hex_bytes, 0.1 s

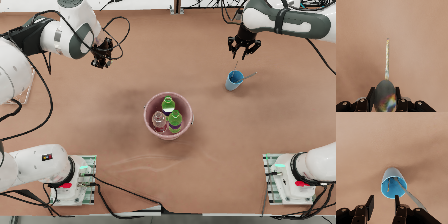R 315 806 540, 0 97 -23, 98 -5 -21, 38. L -282 781 499, -2 100 6, 40 -5 91, 37. Camera 1027, -1 95 32, 100 2 0

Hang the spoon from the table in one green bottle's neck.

80880C84D7FA7FC7F690F6E47CE75B8027547D8FFF
